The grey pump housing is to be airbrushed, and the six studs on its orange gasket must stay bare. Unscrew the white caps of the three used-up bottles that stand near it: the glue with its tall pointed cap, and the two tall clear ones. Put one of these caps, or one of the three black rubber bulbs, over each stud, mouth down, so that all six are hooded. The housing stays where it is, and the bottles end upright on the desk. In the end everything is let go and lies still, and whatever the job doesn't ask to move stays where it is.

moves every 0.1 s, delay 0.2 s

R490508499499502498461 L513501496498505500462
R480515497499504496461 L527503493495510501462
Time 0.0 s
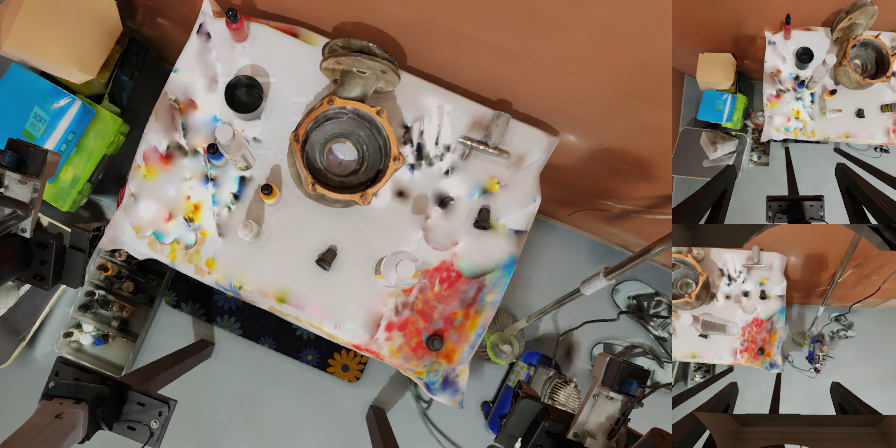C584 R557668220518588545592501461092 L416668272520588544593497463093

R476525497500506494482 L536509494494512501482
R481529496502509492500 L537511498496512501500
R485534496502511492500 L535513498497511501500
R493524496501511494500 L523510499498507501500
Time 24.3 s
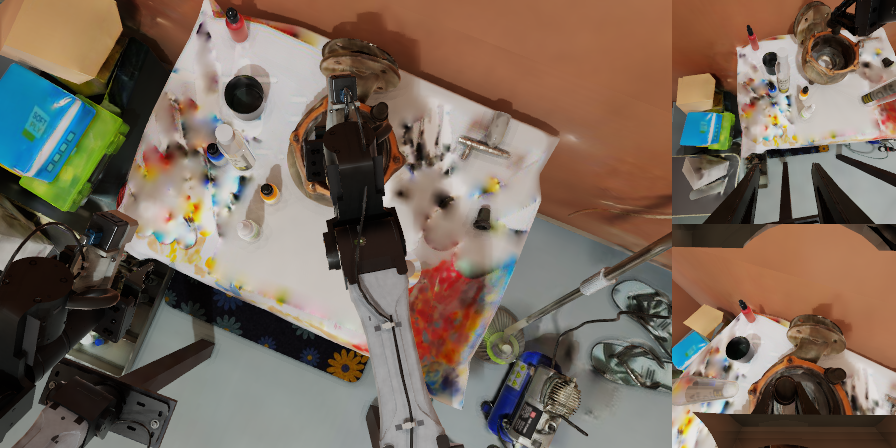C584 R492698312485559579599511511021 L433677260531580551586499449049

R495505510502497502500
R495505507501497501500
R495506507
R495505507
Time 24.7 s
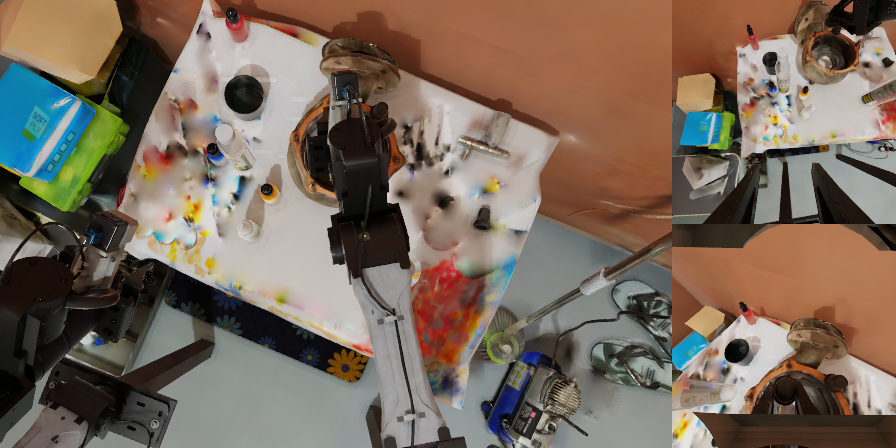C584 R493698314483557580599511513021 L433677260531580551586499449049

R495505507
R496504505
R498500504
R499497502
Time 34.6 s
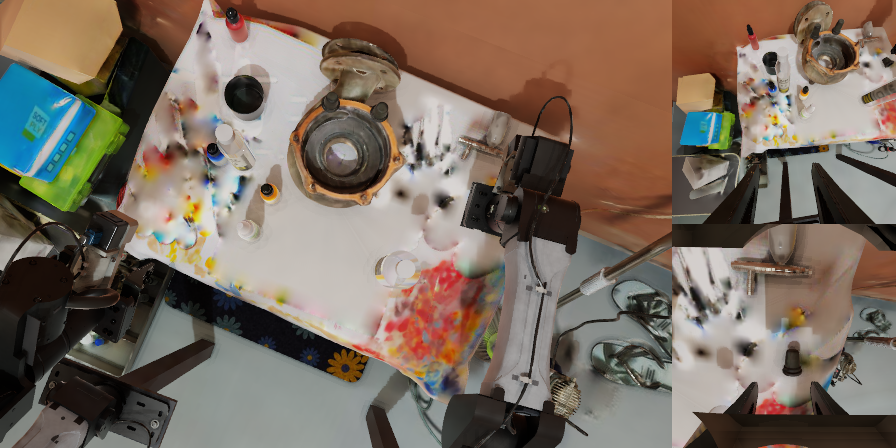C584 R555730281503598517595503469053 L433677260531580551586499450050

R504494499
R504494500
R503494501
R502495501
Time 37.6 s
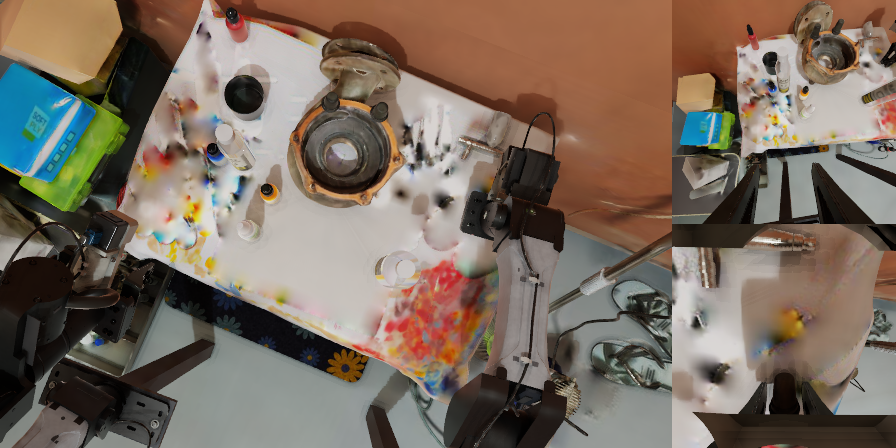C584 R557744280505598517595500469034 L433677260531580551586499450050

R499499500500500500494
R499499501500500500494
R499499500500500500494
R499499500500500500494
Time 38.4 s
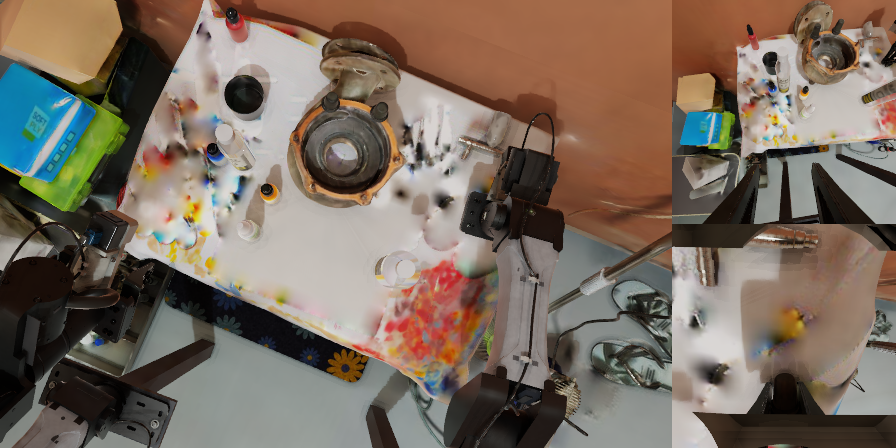C584 R557744280505598517595500469026 L433677260531580551586499450050

R498458501509499492500
R497440502515499487500
R493425509521498484500
R488418513523497483500
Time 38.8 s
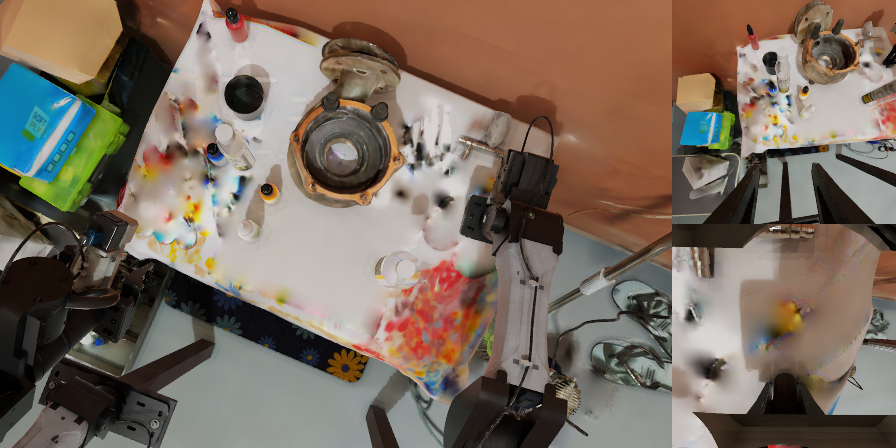C584 R557743278508598518595498469026 L433677260531580551586499450050

R483424512523497484500
R481432510521498484500
R478438507521499486500
R475438507522499486500
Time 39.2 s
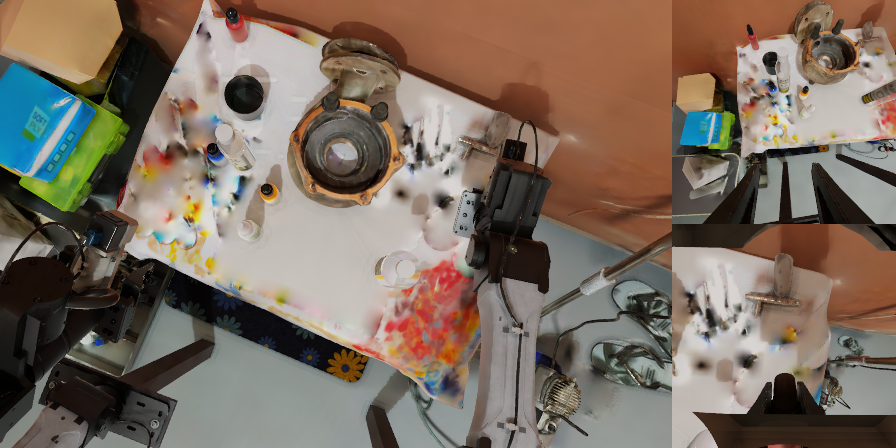C584 R553721284522588542595489472026 L433677260531580551586499450050

R471438505523499488500
R469437503523499489500
R465440500524500491500
R463442497525500492500
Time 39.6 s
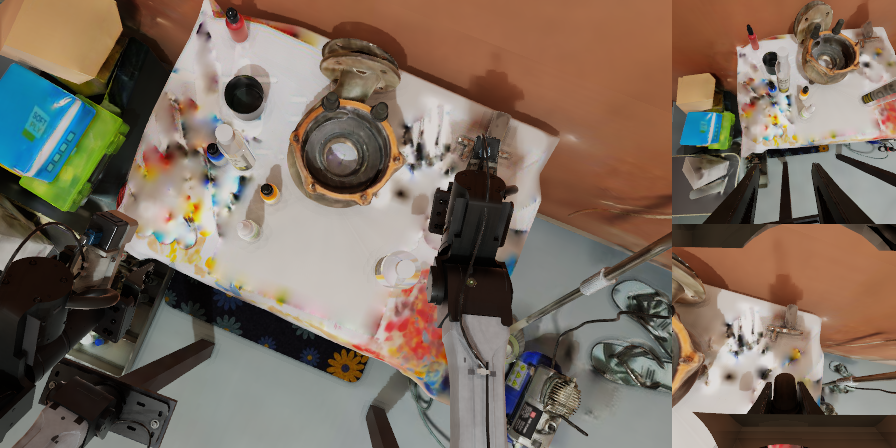C584 R544706288531572562595482474026 L433677260531580551586499450050

R460447492525500494500
R459451487524500496500
R461459483522500498500
R463465481521500500500
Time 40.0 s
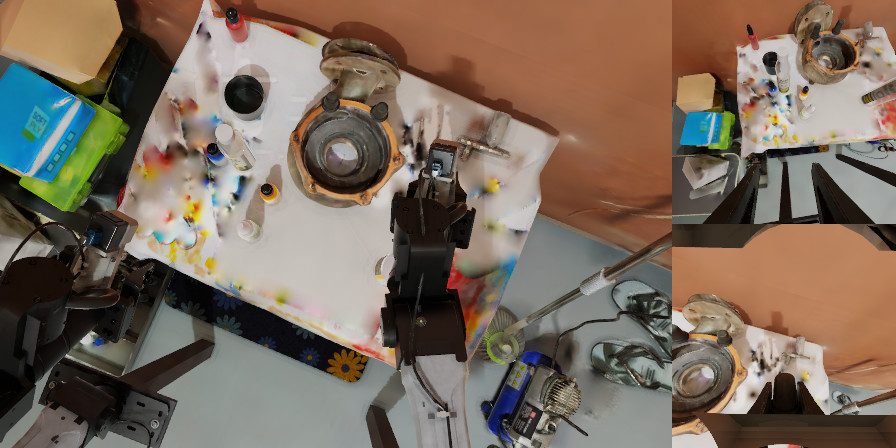C584 R529691290533550580594481473026 L433677260531580551586499450050

R471472482518501501500
R471479480517500502500
R469484478518500503500
R471487478516499504500
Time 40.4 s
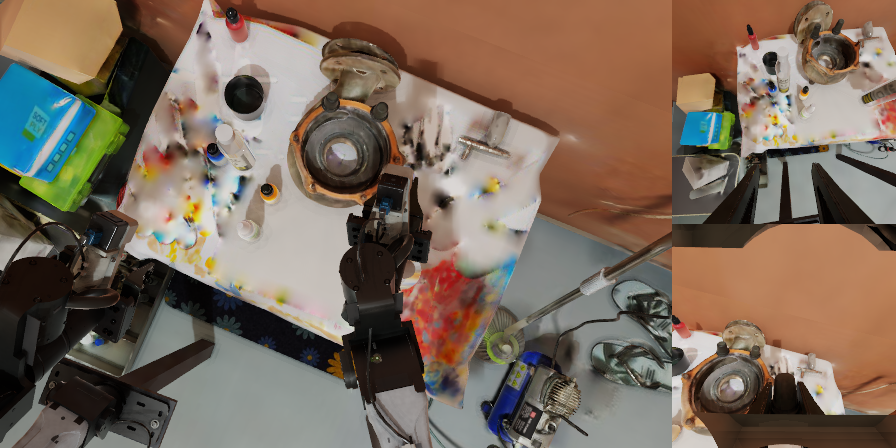C584 R516684287530532590595485473026 L433677260531580551586499450050

R473497480516500505500
R475504482517501506500
R477510484515501506500
R482521490510502505500
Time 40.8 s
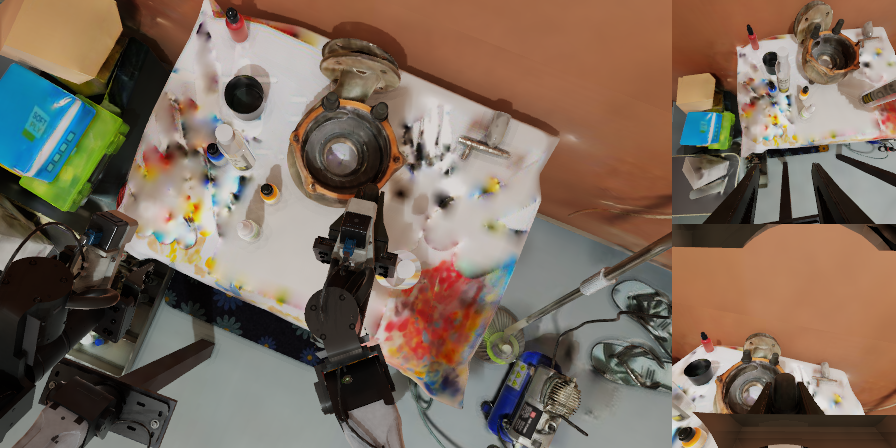C584 R504682282526514596596493475026 L433677260531580551586499450050

R488527495507503505500
R491524497506503505500
R493519497505503504500
R494512497504502504500
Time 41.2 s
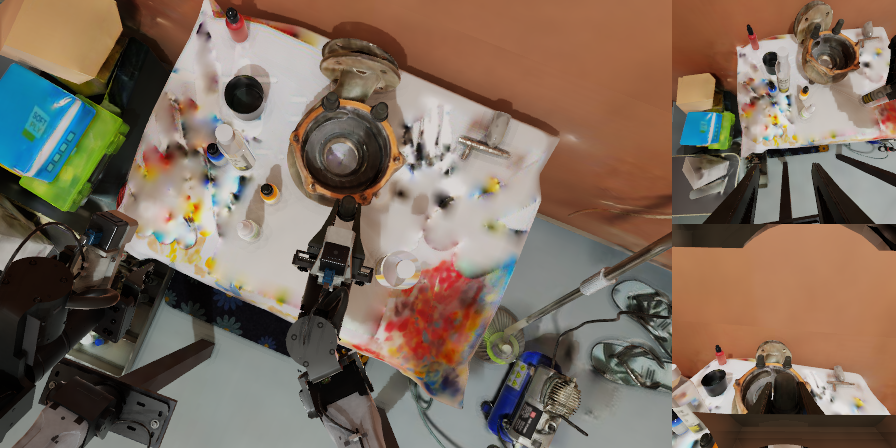C584 R498687280526501597597502474026 L433677260531580551586499450050

R495510498503502503500
R496507499504501504500
R496508499503501504500
R496508499503501503500
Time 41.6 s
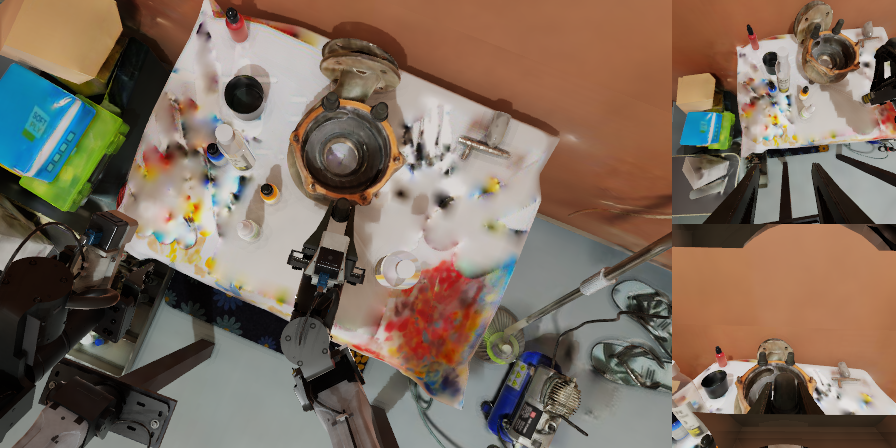C584 R497691280528497596596505472026 L433677260531580551586499450050

R495507499504501503500
R495507499503501503500
R496505498
R496500498
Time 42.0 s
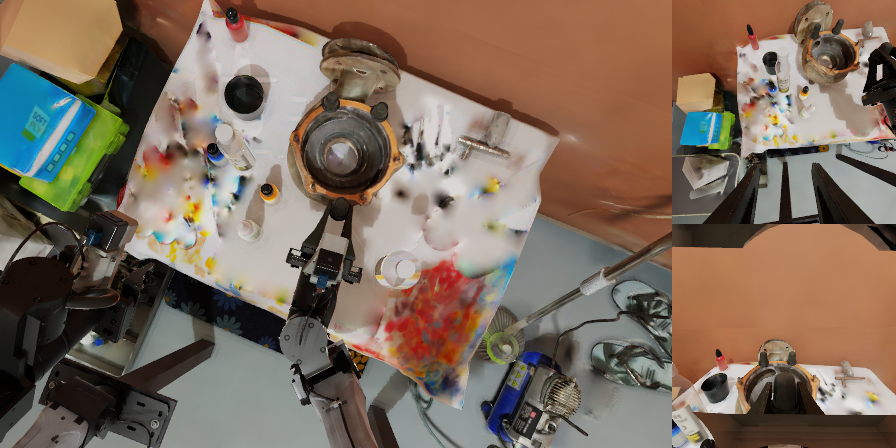C584 R496695281529494595595509471026 L433677260531580551586499450050

R497496498502500502500
R497497498
R497497498
R497498498
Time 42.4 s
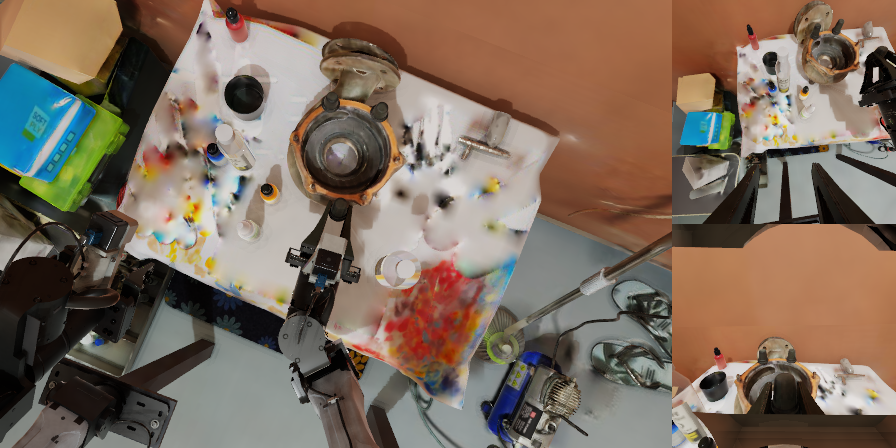C584 R496696281530494595595509470026 L433677260531580551586499450050

R497498498
R498499499
hold
hold
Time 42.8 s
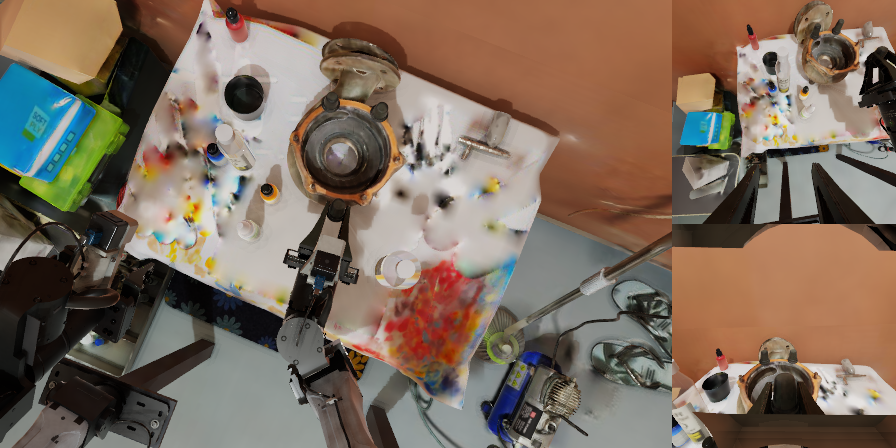C584 R495695280530493595595510471026 L433677260531580551586499450050

hold
hold
R491502511
R482505523
R482502522
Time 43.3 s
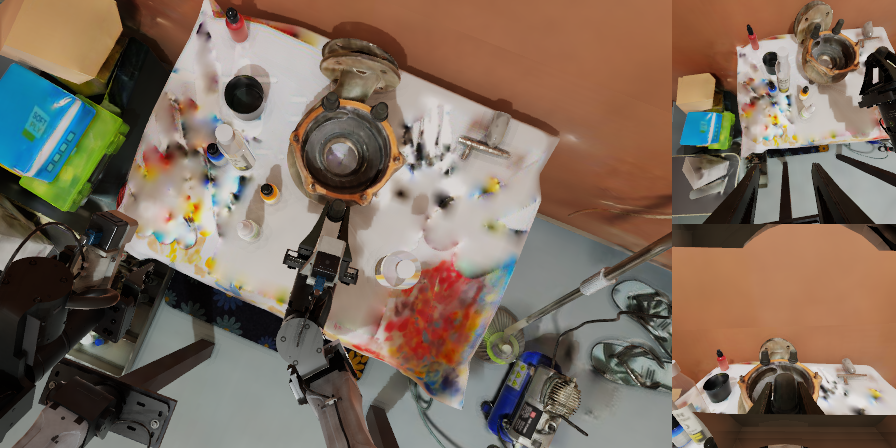C584 R495695280530493595595511471026 L433677260531580551586499450050

R481504523
R483505524
R485506521
R490509513
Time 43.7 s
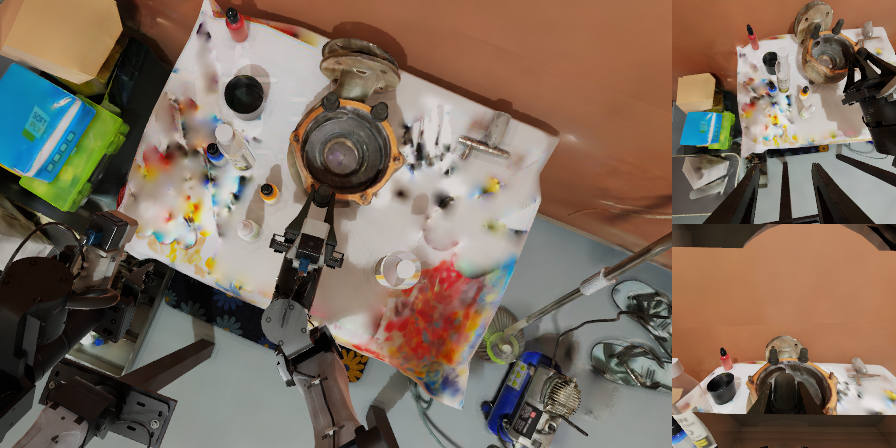C584 R490699287530493595595511471026 L433677260531580551586499450050

R494509510
R496507508
R497503506
R497498505
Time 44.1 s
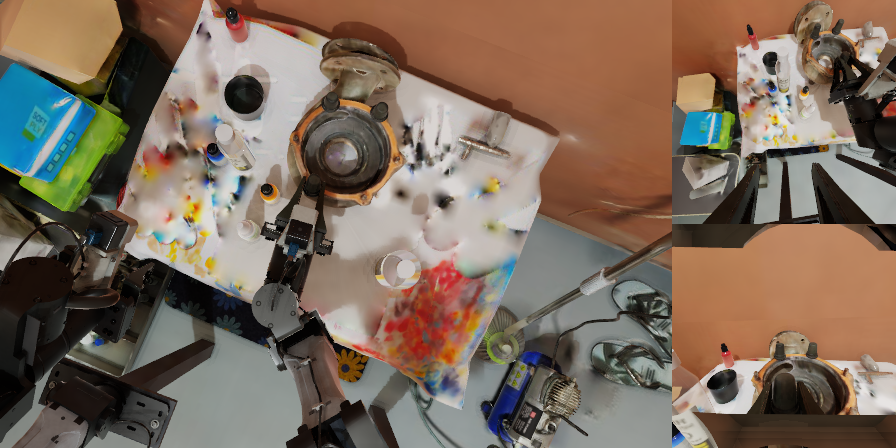C584 R487704290530494595595509471026 L433677260531580551586499450050

R497496504
R497498504
R498500504
R498502504
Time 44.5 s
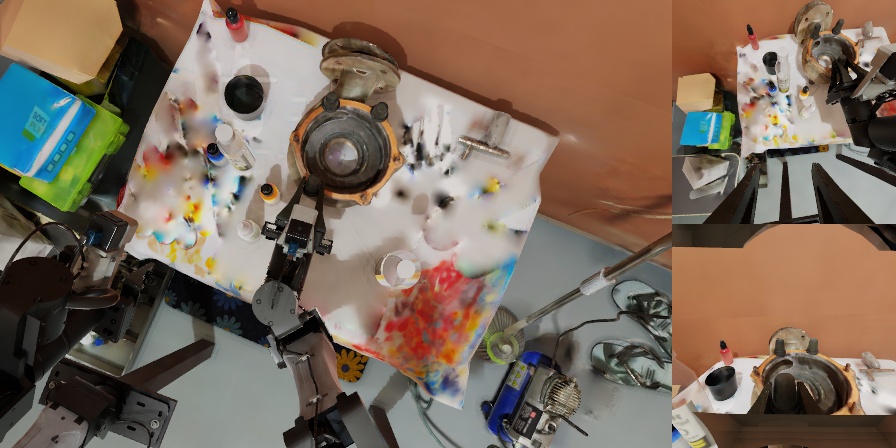C584 R487706291530494595595510471026 L433677260531580551586499450050

R498503504
R498504504
R498506504
R498505504
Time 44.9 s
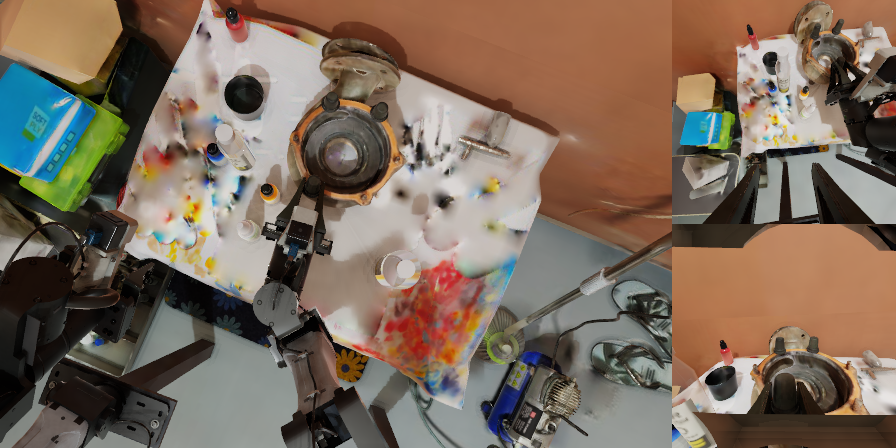C584 R487707291530493595595510471026 L433677260531580551586499450050

R498508505
R497511505
R497511505
R498510504
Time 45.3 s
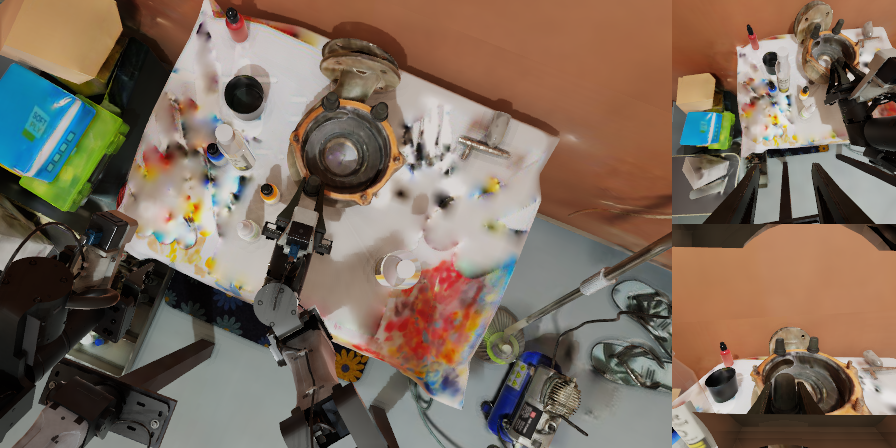C584 R487708291530492595595512471026 L433677260531580551586499450050

R498504503
R498499503
R498499503
R498499503
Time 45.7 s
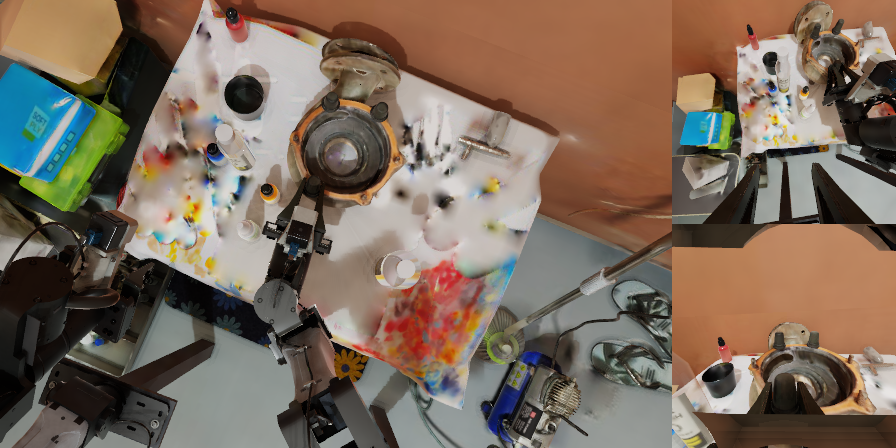C584 R487711291531493595595511470026 L433677260531580551586499450050

R498499503
R498499503
R499500502
R499500502
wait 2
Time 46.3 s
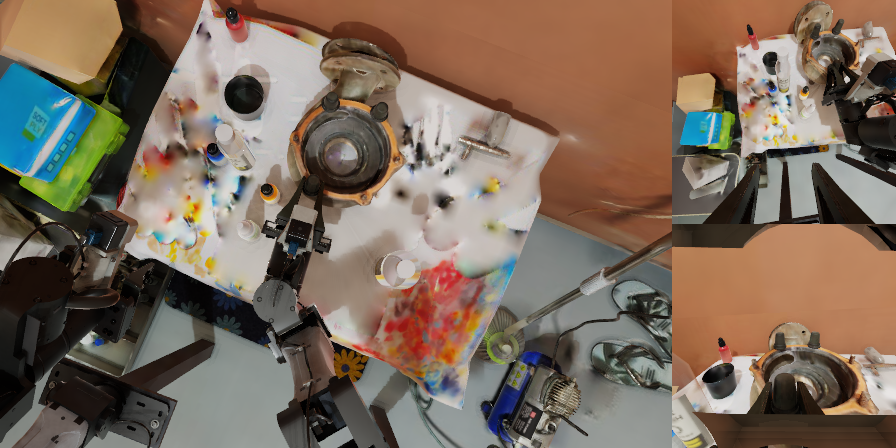C584 R486711292531493595595511470026 L433677260531580551586499450050

hold
hold
R500499500500500500514
R500500500500500500510
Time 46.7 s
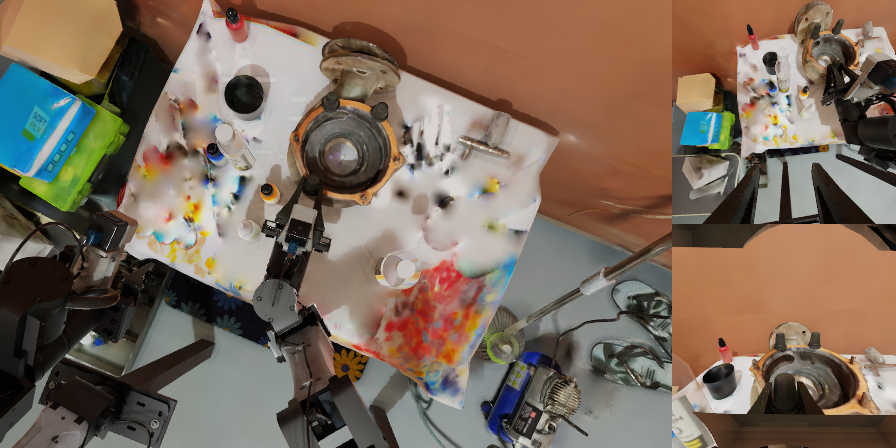C584 R486711292531493595595511470026 L433677260531580551586499450050

hold
hold
hold
hold
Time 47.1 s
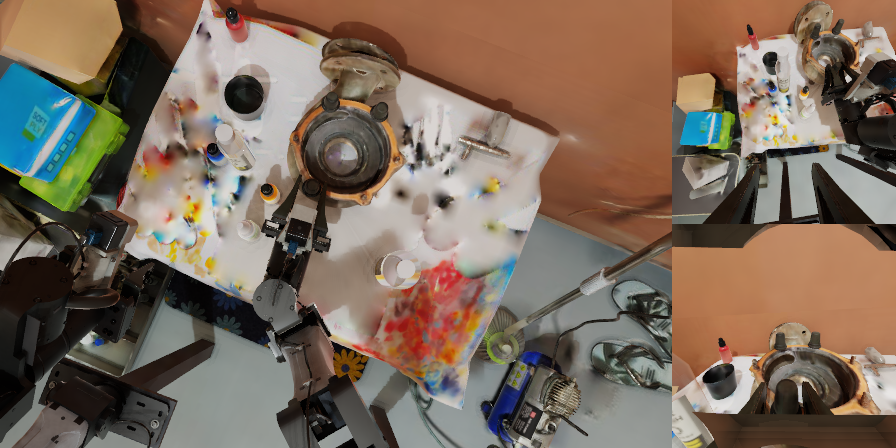C584 R486711292531493595595511470036 L433677260531580551586499450050

hold
R499487493 L514501505503504497525
R498475486 L527501510507508495525
R504468484497500502507 L533509510507509495511
R511460484496500505507 L532518505505510497500
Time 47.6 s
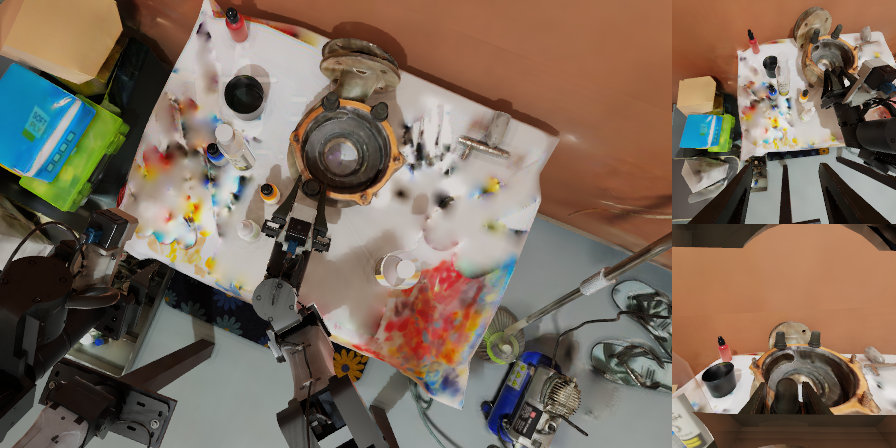C584 R486712291530494595595509470036 L435676262533577554586499449068

R517458487496501508500 L530522503504509497500
R520462488495502510500 L529522503504509497500
R525467488494503511500 L532523501505509496500
R531468489493505513500 L535526500506510495500
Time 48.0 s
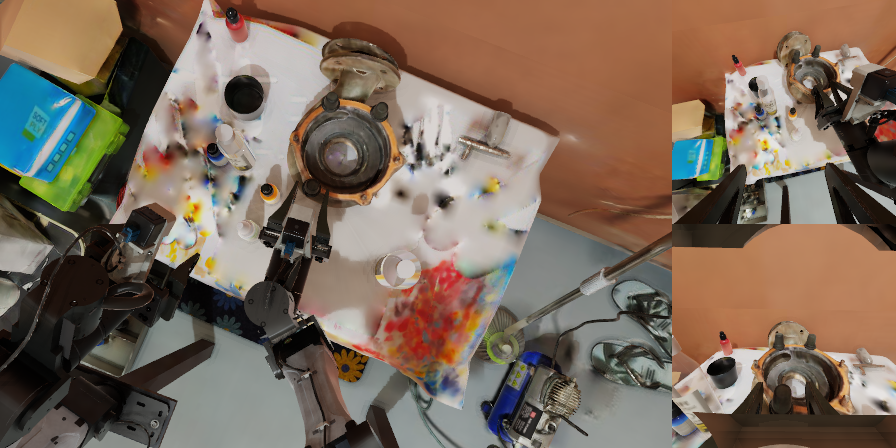C584 R486704288529505595595505470043 L446680266543570557580499441074

R534466491494507514500 L537530498505510495500
R524468495500505513500 L524524496502507498500
R521463497502506514500 L524525495502507498500
R523466493498507513500 L530527495504508496500
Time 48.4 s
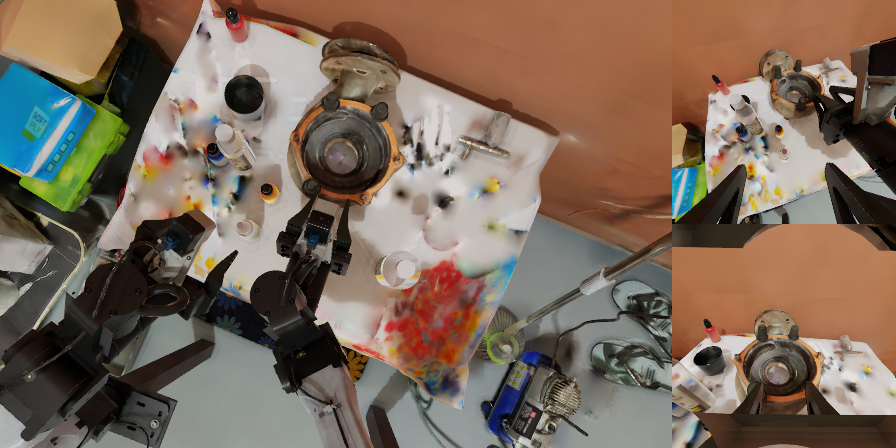C584 R494701284533523592594504465043 L457686267554560559574500433074

R527462492496508513500 L536534493504510496500
R521460496503507513500 L523531493500507500500
R519460495504508513500 L522531492501507499500
R521467490498508512500 L528527491504508496500
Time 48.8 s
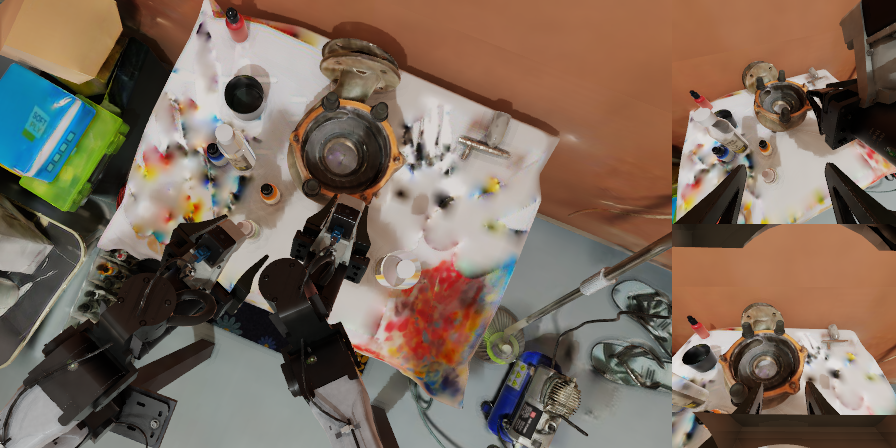C584 R501697282536536586591505459043 L467692267563552558568500427074

R525466487496510512500 L534535487504510496500
R520464493503509511500 L522533488500507500500
R517463492504509512500 L521533487500507499500
R519469486499510510500 L527528486503508496500
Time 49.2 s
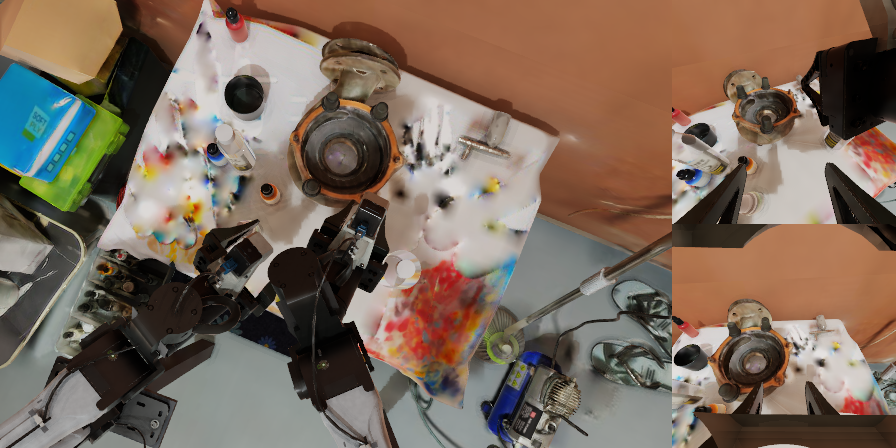C584 R506693279540547579588506452043 L476698265571543556562500422074

R523468483497512511500 L532536482503510496500
R517468490503510510500 L520534485500507500500
R515470491505509510500 L516531485500506500500
R514475485501509508500 L519524485502506497500
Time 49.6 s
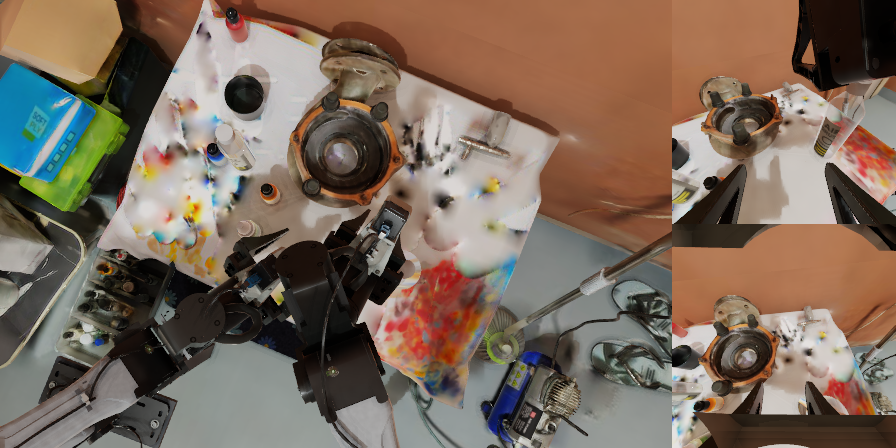C584 R511689274543557570583506445043 L485705262578534552556500417074

R517475482499510508500 L523530483502508497500
R516471484500511509500 L522536482501508499500
R516475478498513509500 L524537480501508498500
R514480475497514509500 L525536478502508497500
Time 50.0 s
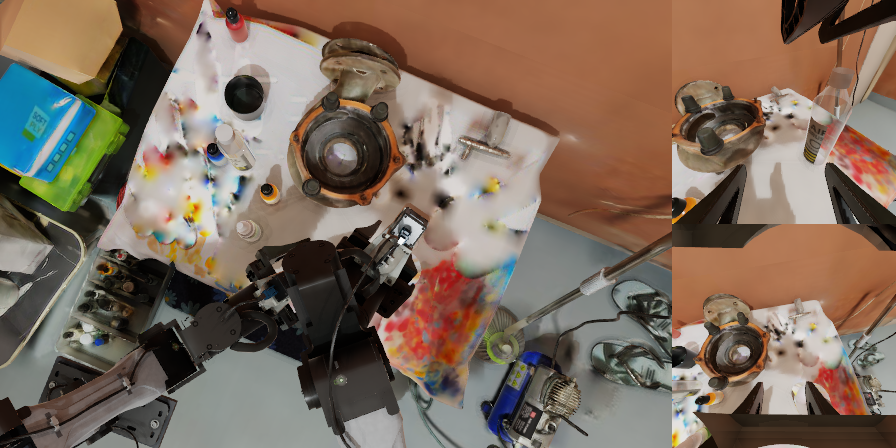C584 R514685269545564562579505439043 L492709259584525549550500414074

R512486476497514509500 L522536480501507498500
R510489487501511507500 L512529486499505501500
R507499492500511506500 L510521491500504501500
R506506491497510504500 L511512493501503498500
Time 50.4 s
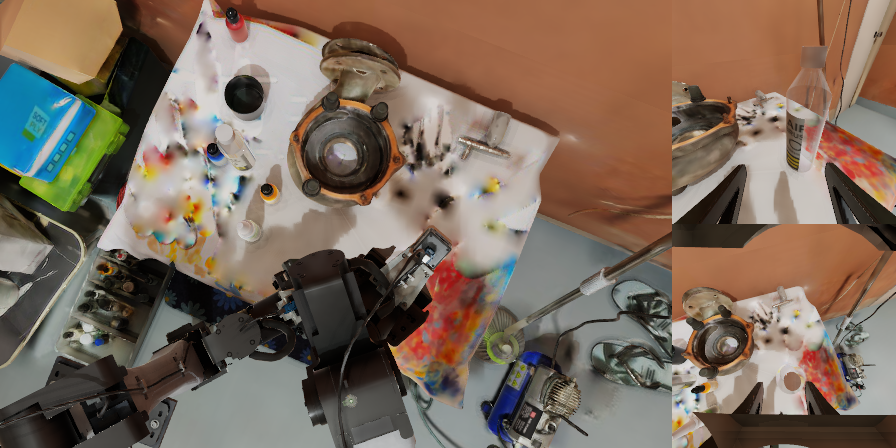C584 R517681260546572551572503430043 L500718254589518543544500410074

R506509491497510504500 L513514492501503499500
R505508493498509503500 L514512493501503499500
R505504494499508503500 L512507495501503498500
R505504498500507502500 L509505496
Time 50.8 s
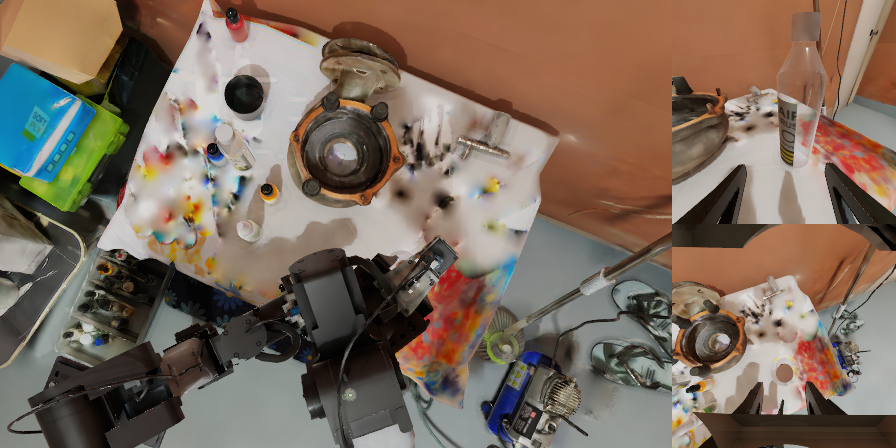C584 R518684257547577543566501425043 L502722252590516541542500409074

R505504501500507502500 L507504497
R505505501499507501500 L506502497
R505506501499507501500 L506502496
R506503501500507501500 L506502496
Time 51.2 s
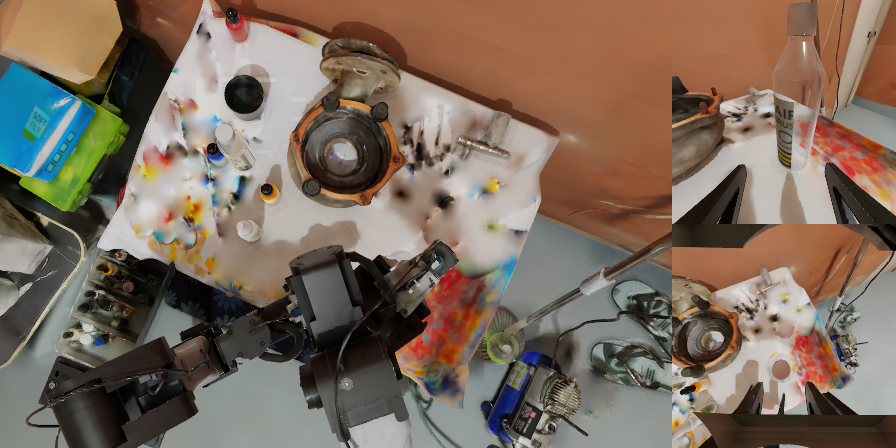C584 R518686256547579538563500422043 L503723252590515541541500409074

R506500501501506501500 L506503496
R507497501502505500500 L504503497
R507496501502504500500 L503501497
R507496500502503500500 L502500498
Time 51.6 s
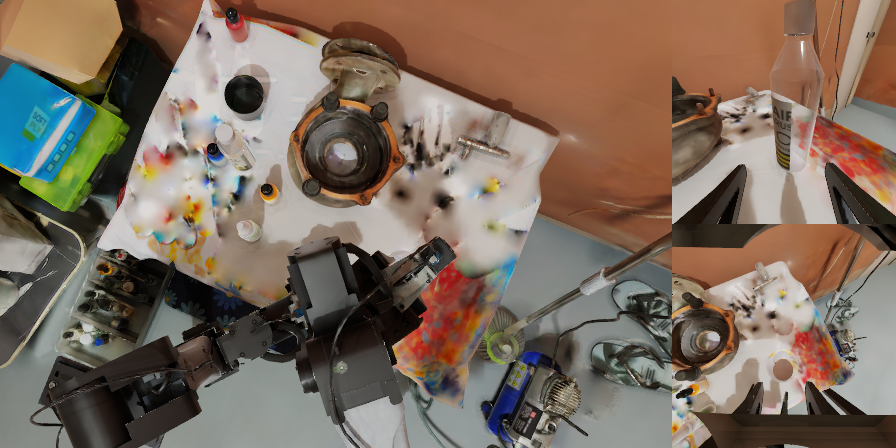C584 R517688256548581535560499420043 L504724252590515540541500409074

R508497500502503500500 L502499498
R506497499501503499500 L501500499
R504498498
R502497500
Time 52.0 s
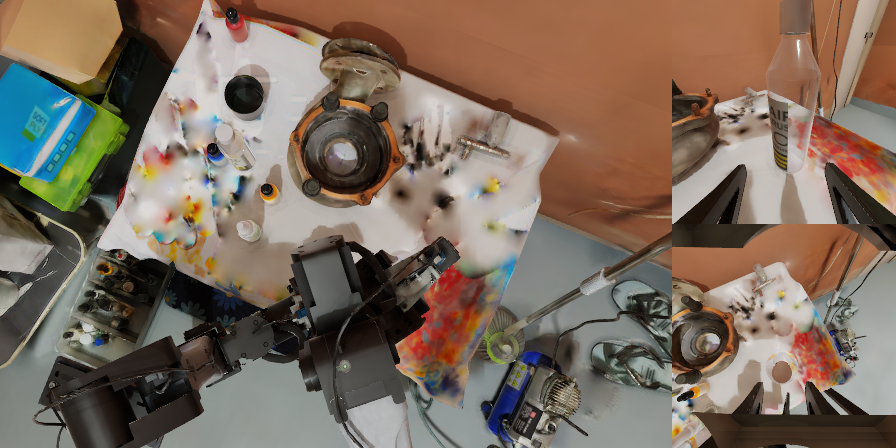C584 R518688256548581535559500419043 L505724251591515540540500408074

R502497501
R502497501
R502498500
hold
